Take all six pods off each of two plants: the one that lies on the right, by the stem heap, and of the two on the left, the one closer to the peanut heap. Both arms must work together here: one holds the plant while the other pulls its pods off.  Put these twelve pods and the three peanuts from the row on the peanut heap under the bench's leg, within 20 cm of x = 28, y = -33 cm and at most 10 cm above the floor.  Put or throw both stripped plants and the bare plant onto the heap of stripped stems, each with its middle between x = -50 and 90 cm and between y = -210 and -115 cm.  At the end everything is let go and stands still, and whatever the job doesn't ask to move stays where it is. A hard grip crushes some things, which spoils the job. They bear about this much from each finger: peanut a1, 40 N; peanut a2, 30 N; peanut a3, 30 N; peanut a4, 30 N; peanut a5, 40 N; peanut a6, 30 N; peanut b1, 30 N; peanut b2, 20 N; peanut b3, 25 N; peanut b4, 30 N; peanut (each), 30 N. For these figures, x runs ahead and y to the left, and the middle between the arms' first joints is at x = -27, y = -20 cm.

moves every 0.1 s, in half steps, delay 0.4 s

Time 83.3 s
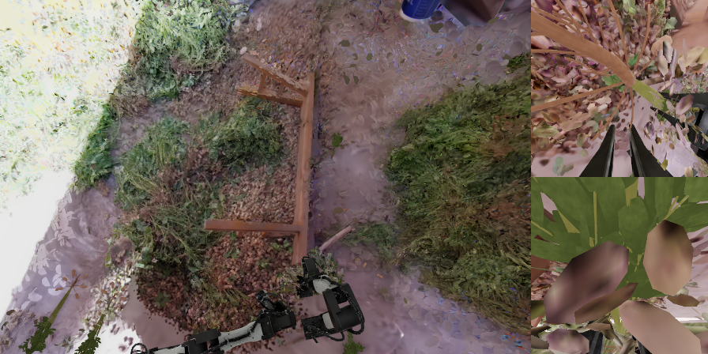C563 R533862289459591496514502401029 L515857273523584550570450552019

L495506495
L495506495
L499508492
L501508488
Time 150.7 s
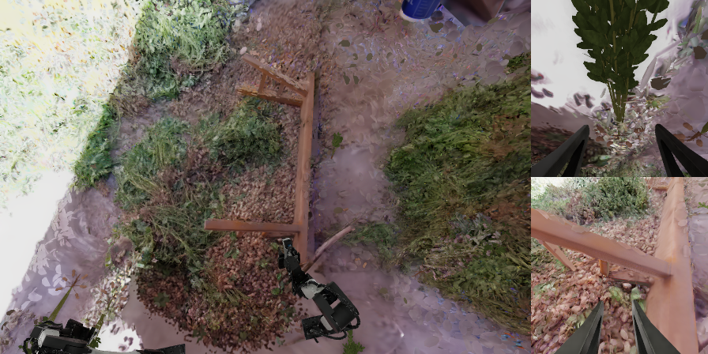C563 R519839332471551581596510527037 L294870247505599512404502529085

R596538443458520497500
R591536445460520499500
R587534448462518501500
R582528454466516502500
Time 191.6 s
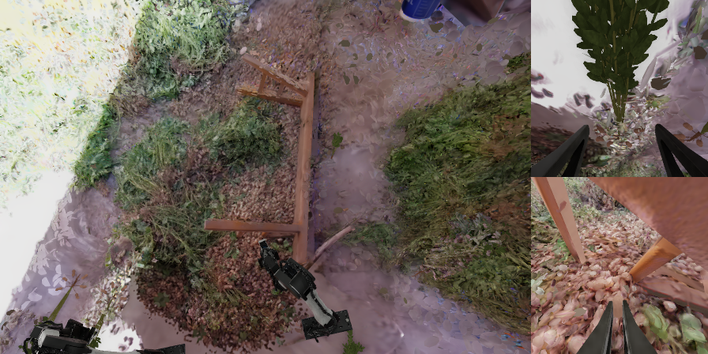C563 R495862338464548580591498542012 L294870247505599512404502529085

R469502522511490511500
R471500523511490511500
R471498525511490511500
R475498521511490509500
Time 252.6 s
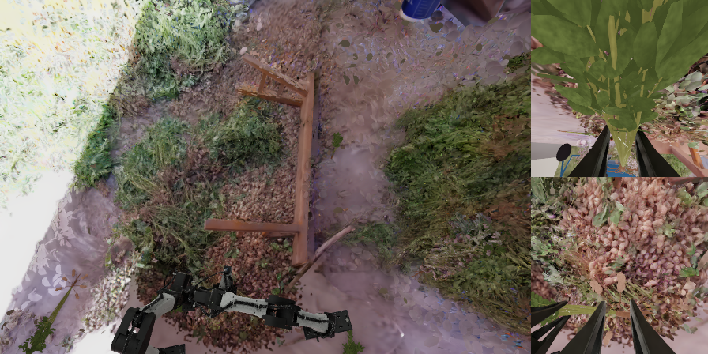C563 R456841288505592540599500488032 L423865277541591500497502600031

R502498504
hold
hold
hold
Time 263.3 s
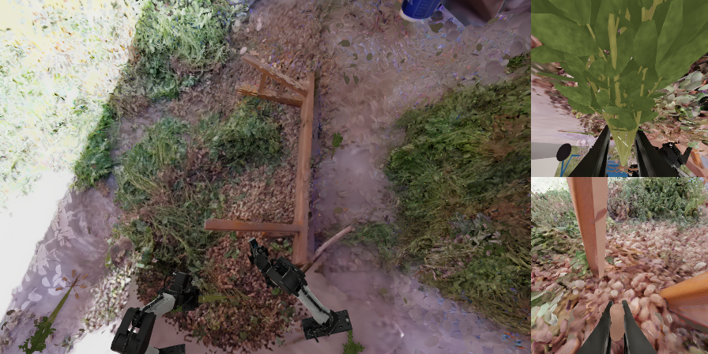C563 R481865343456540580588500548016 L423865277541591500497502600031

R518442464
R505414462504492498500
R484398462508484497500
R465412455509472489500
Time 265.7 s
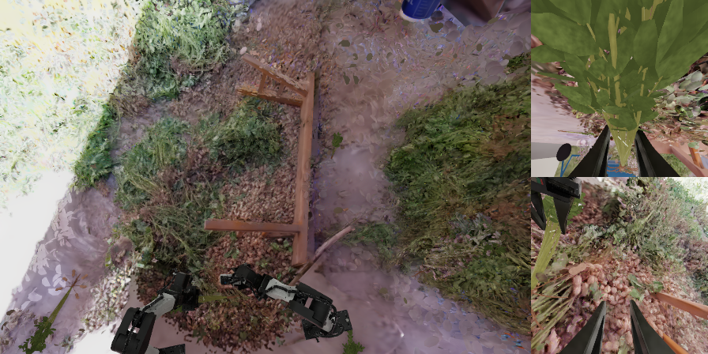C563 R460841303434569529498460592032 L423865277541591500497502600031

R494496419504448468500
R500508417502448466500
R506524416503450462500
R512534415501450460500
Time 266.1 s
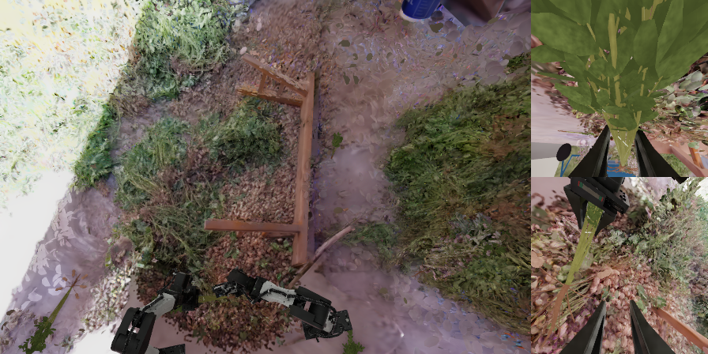C563 R455839293438577516471458586032 L423865277541591500497502600031

R514532419501452462500
R518522438500464470500
R519518446499468474500
R520516452497474475500
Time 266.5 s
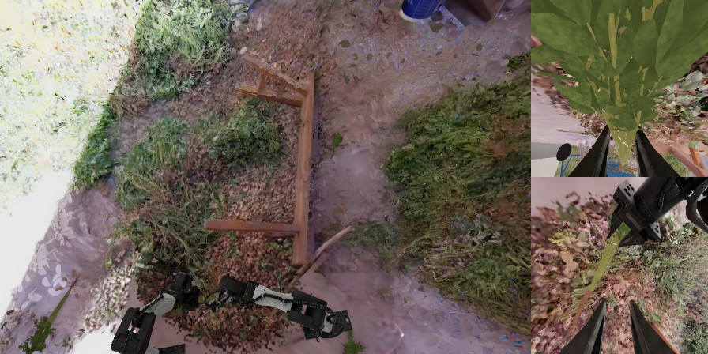C563 R452838283445583506446459574032 L423865277541591500497502600031

R516514454497474477500
R517514456496478479500
R519510462496482481500
R518510464496484481500
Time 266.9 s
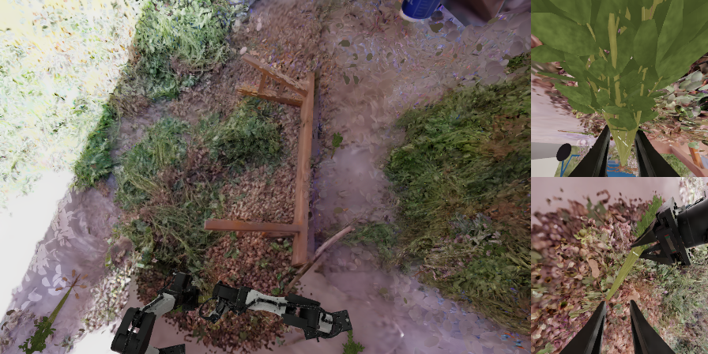C563 R451841275455589499429465561032 L423865277541591500497502600031

R516508468496484483500
R516508468496484483500
R518508468496486483500
R518506472496490485500
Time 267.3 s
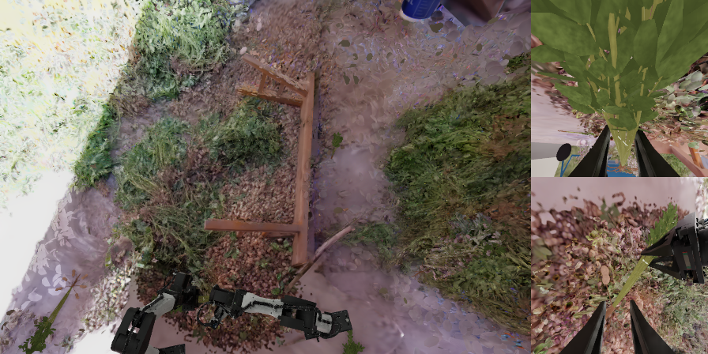C563 R451843271461592497422469554032 L423865277541591500497502600031

R519502478495492487500
R518500482495496489500
R516500486495496489500
R516500486495498491500
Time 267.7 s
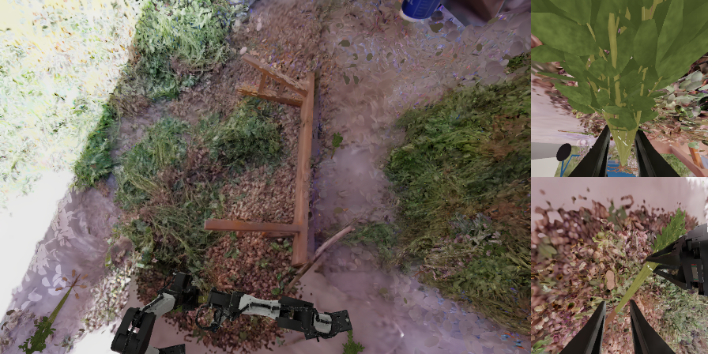C563 R450844268465593495417471548032 L423865277541591500497502600031

R516500486495498491500
R516500486495498491500
R511498489497498494500
R505498493
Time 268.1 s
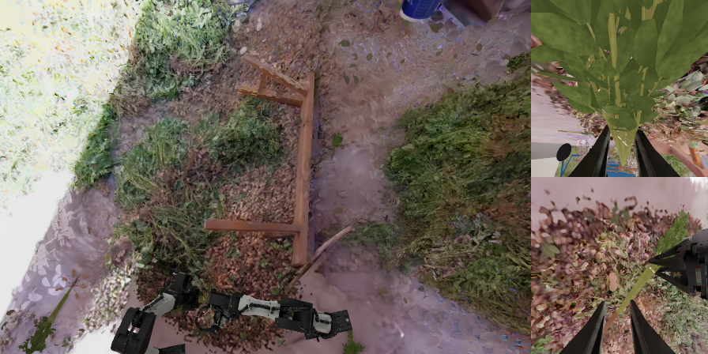C563 R451845268466594495416472547032 L423865277541591500497502600031

R502500496
hold
hold
hold
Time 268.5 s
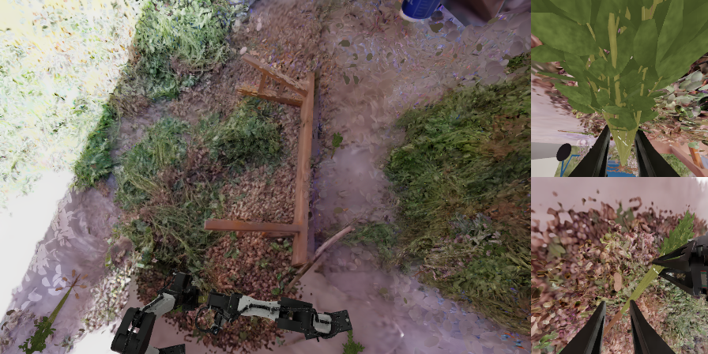C563 R452845266469595493415475547032 L423865277541591500497502600031

hold
R494510501500498500500
R490522501500494498500
R480548502502490496500
R476566501502486496500
R482552500502490498500
R480540500502492502495
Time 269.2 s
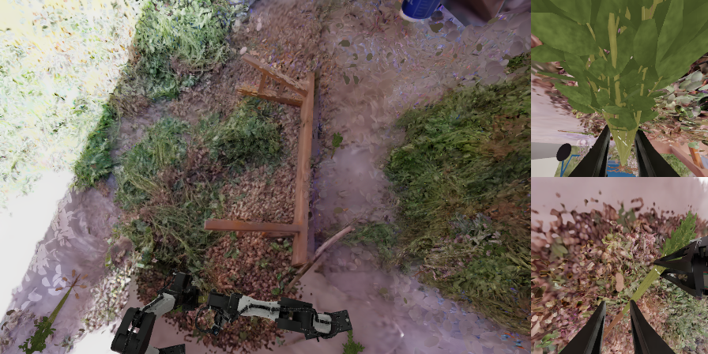C563 R452845266470595492415477546032 L423865277541591500497502600031

R474526501503496506495
R474524499503498506500
R480526500501498506500
R484516502501500506500
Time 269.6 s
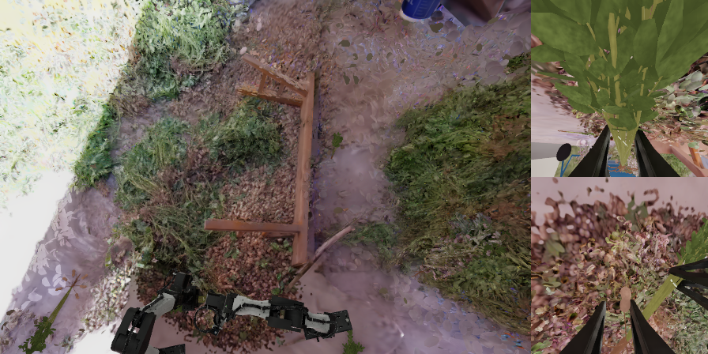C563 R451854266475597491411481542031 L423865277541591500497502600031

R485510504501500506500
R487506505
R489506505
R490506503502500504495
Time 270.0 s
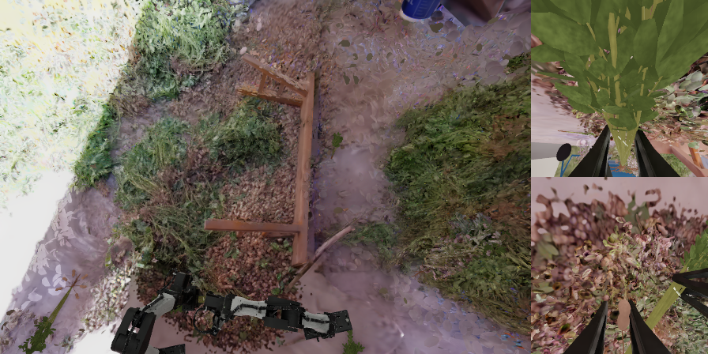C563 R449858265475596491411481541027 L423865277541591500497502600031

R490506503502500504495
R492504503502500502494
R496502503502500502494
R496500502502500502494
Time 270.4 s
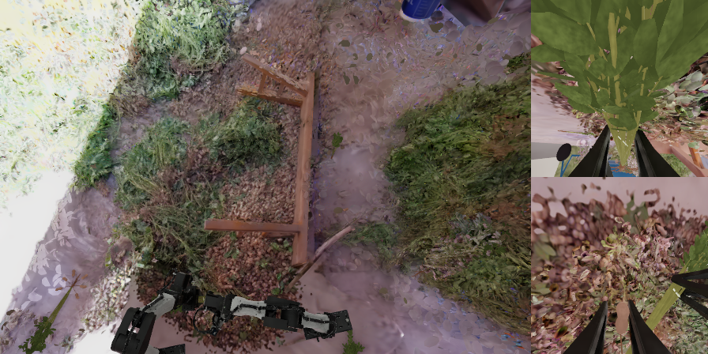C563 R449858265474596491411480541027 L423865277541591500497502600031

R498498502502500502494
R500498502500500500494
R502500500500500500495
hold
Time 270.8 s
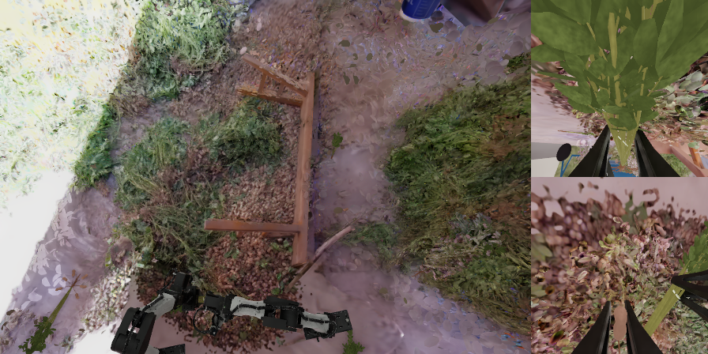C563 R448859265473596491411479541017 L423865277541591500497502600031

hold
hold
hold
R500502496
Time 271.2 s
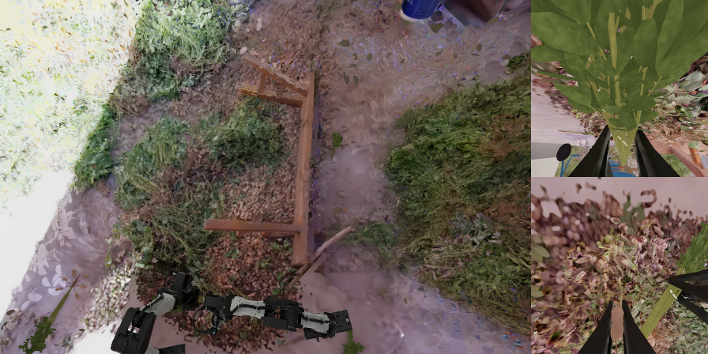C563 R447859265472596491411478540011 L423865277541591500497502600031

R499502492
R496502483
R493504477
R491506473
R489506471
R489504474 L500498504
R487504472 L501498506
R487504472 L501498506
R488502480 L501498506
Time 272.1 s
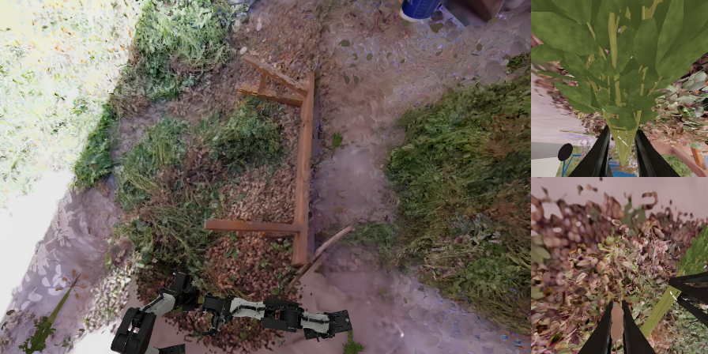C563 R447859264472596492411478539011 L423865276541591499498502600031

R489500493498506500500 L501498506
R492500499498508500500 L502498504
R494500499500506500500 L502498504
R496502500500506498500
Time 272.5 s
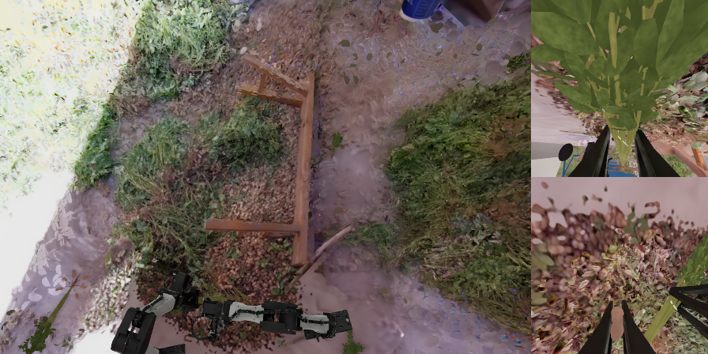C563 R446860260473596491410478537011 L423865276540591499498502600031

hold
hold
hold
hold
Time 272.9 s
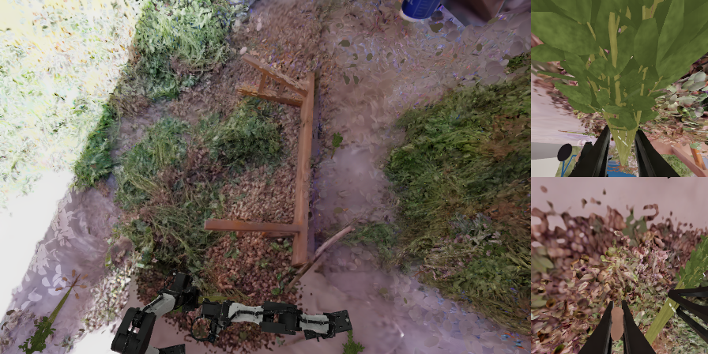C563 R445860259472596491410477538011 L423865276540591499498502600031

R504500502
R504502502
R504500502
hold
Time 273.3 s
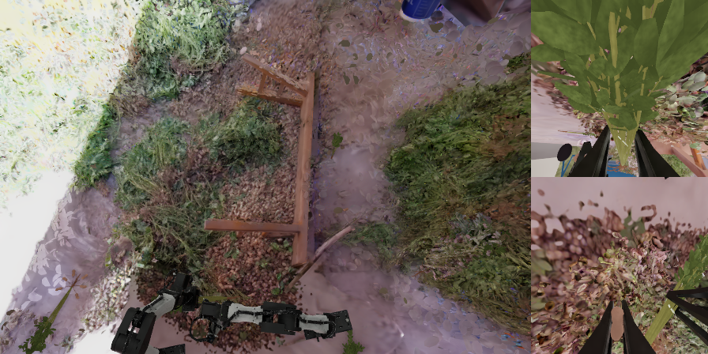C563 R444860259472595491411477540011 L423865276540591499498502600031

hold
hold
hold
R503484508498504504500
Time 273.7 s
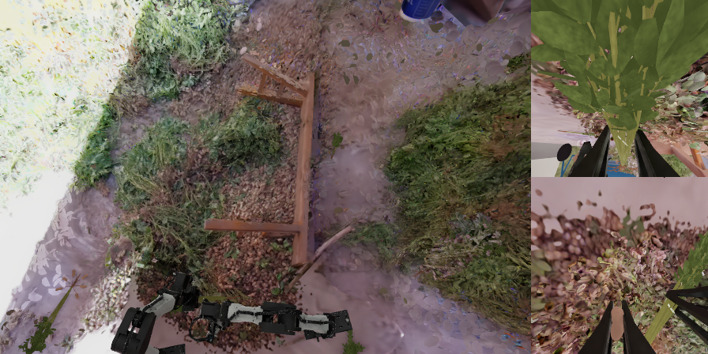C563 R444860259472596492411477540011 L423865277540591499497502600031

R506468515497510508500
R518430534496524516500
R528392548493534523500
R526362568494544534500
R513350576495548542500
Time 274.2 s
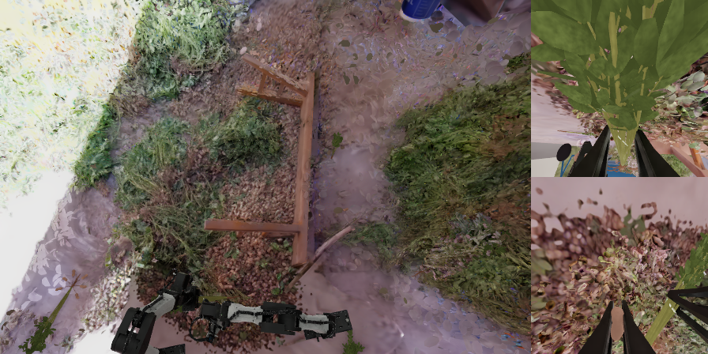C563 R445860259472596492411478541011 L423865277541591499497502600030

R518374581495550540500 L497502492
R527400578493550537500 L497504490
R528422572493550537500 L497504490
R526428572493550537500 L497504490
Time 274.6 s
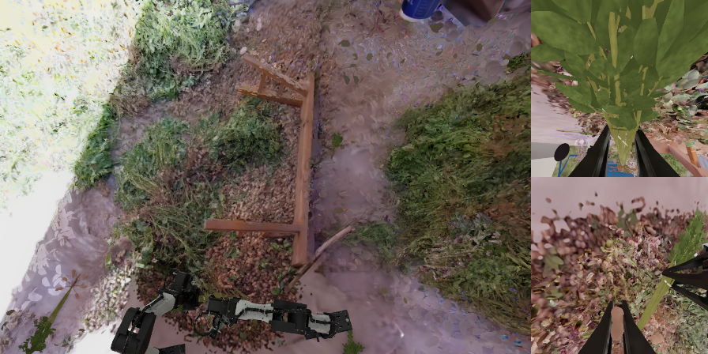C563 R450852262469595493417477551011 L424864278541591501495501600030

R521434575495550542500 L499502492
R519438579497550544500 L499502494
R519448579498550546500 L499502494
R517454579498550546500 L498502496
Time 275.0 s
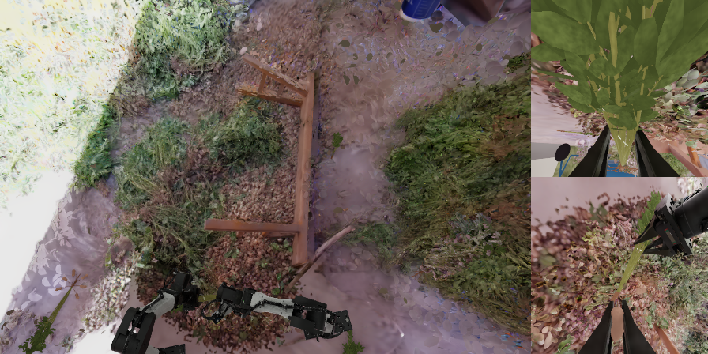C563 R457837275454589501439468572011 L423864278541591500496501600030

R515460578500550548500
R514462580502552549500
R514468582502552549500
R514470586504552551500
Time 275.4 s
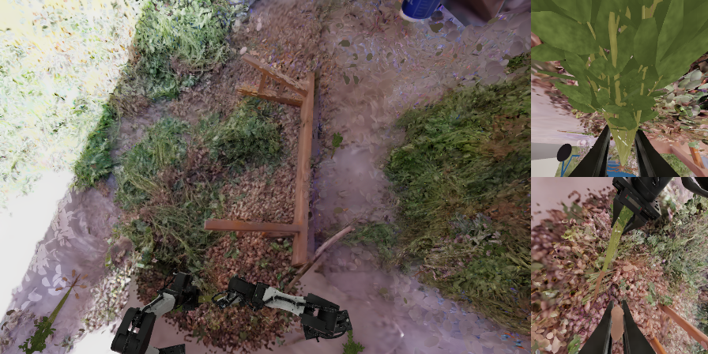C563 R463835284445583510463465586011 L423865277541591500498501600030

R515472589506552553500
R517478589506552551500
R518486587506552551500
R518496587504552549500
